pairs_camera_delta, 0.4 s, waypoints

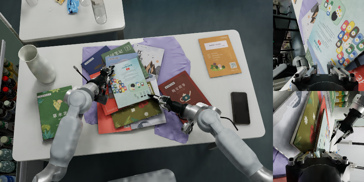R 65 26 1141, -79 -33 51, -32 -50 -81, 16. L -115 -109 1182, 37 -50 79, -25 76 60, 25. Camera 1133, 0 -34 -94

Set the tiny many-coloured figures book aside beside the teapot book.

R: position x=-2 y=-3 z=-3 rotation rx=+0.2 ry=-0.4 rz=+0.1 grip=-16 | L: position x=-1 y=+2 z=+1 rotation rx=-0.3 ry=-0.2 rz=+0.0 grip=+1
